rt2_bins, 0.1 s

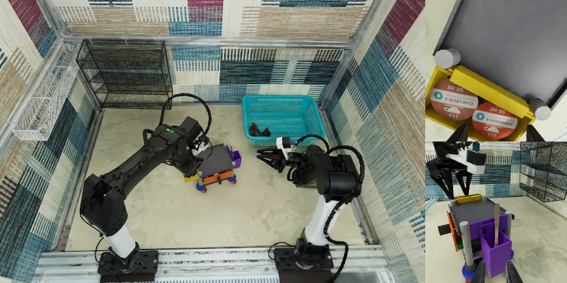R 341 -172 165, 19 98 2, 98 -19 -1, 20. L 280 99 169, 13 -14 -98, -68 -73 2, 53. Camera -168 33 982, 57 -3 -82, -2 -100 1

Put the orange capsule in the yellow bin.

0 128 128 128 128 128 128 200 128 128 130 128 128 128 97
